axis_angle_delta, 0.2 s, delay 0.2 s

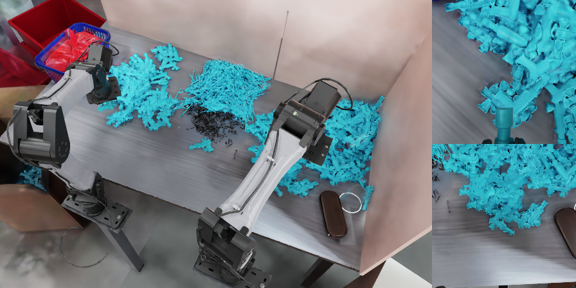R 274 -270 309, 46 3 -89, 0 -100 -3, 92. L 311 367 147, 37 33 -87, 69 -72 3, 18. Camera -234 -290 1001, 51 24 -83, 42 -91 0

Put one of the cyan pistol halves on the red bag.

right position: 0.0 0.0 0.0
left position: 5.2 11.3 5.3; rotation: 0.66 -0.74 -0.14 5.8; gripper: 0.4
